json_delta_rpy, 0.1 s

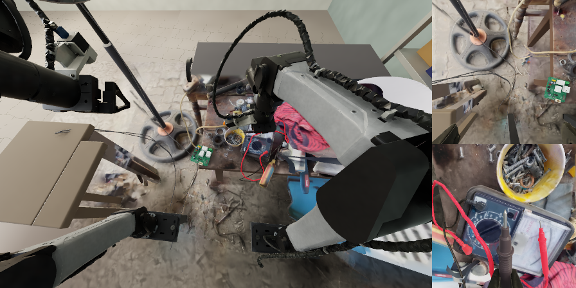R 339 -130 141, 5 -7 -100, 99 11 4, 10. L 277 278 318, 48 0 -88, 2 -100 1, 93. Camera 66 -18 574, 43 7 -90, 9 -100 -3

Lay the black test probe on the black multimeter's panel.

{"right": {"position": {"x": 7.6, "y": -6.3, "z": -5.2}, "rotation": {"roll": -1.0, "pitch": 0.1, "yaw": 1.7}, "grip": 0.00}}
